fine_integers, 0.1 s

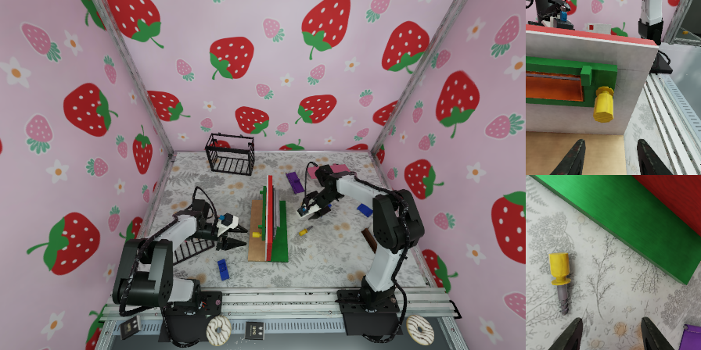R 324 -131 66, -4 44 -90, 84 51 21, 50. L 185 127 147, -7 -96 -27, -99 4 10, 44. Camera -117 65 878, 62 -1 -78, -1 -100 0
32403,-13053,6628,-13367,-24987,-5535,5006,18490,12696,14670,14035,-13625,9609,4447

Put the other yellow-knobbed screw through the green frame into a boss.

29626,-14516,5225,-13380,-24526,-3723,4956,18392,12708,15528,13853,-13231,9636,4482
